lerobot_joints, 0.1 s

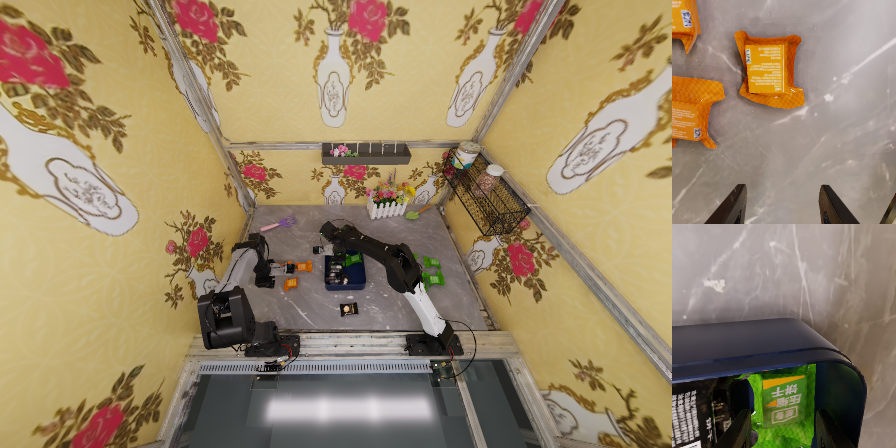R joints 46 137 118 -59 4 -44, 365 61 44, 21 11 -97, 98 -1 21, 40. L joints 10 81 57 -67 5 93, 222 332 94, 1 -8 -100, -99 -13 0, 49. Camera -130 55 882, 64 1 -77, 0 -100 -1
{"right_j1.pos": 46.4, "right_j2.pos": 136.5, "right_j3.pos": 118.1, "right_j4.pos": -58.8, "right_j5.pos": 4.1, "right_j6.pos": -44.0, "right_grip.pos": 42, "left_j1.pos": 9.9, "left_j2.pos": 80.6, "left_j3.pos": 57.1, "left_j4.pos": -66.9, "left_j5.pos": 4.5, "left_j6.pos": 92.6, "left_grip.pos": 52}

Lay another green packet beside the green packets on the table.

{"right_j1.pos": 46.0, "right_j2.pos": 139.6, "right_j3.pos": 118.2, "right_j4.pos": -57.2, "right_j5.pos": 3.9, "right_j6.pos": -44.8, "right_grip.pos": 42, "left_j1.pos": 9.9, "left_j2.pos": 80.6, "left_j3.pos": 57.1, "left_j4.pos": -66.9, "left_j5.pos": 4.5, "left_j6.pos": 92.6, "left_grip.pos": 53}
